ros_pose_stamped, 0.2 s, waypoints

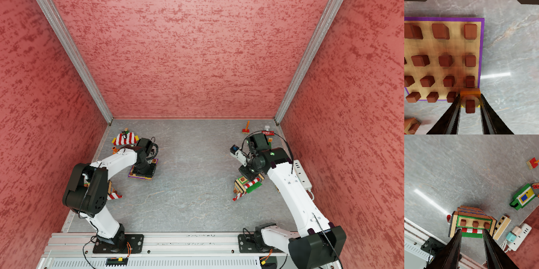R 249 -239 192, 33 10 -94, 68 -71 16, 37. L 307 231 32, 9 -1 -100, -14 -99 0, 31. Camera -122 -36 893, 63 -1 -77, -1 -100 1
right_pose: {position: {x: 0.2485, y: -0.2389, z: 0.1923}, orientation: {x: 0.909, y: 0.378, z: 0.172, w: 0.016}}
right_gripper: {position: 0.0366}
left_pose: {position: {x: 0.3067, y: 0.2305, z: 0.0322}, orientation: {x: 0.997, y: -0.070, z: 0.046, w: 0.003}}
left_gripper: {position: 0.0305}

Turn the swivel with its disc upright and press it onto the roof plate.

right_pose: {position: {x: 0.2484, y: -0.2389, z: 0.1922}, orientation: {x: 0.911, y: 0.376, z: 0.171, w: 0.018}}
right_gripper: {position: 0.0367}
left_pose: {position: {x: 0.3083, y: 0.2303, z: 0.0338}, orientation: {x: 0.997, y: -0.070, z: 0.038, w: 0.002}}
left_gripper: {position: 0.0392}
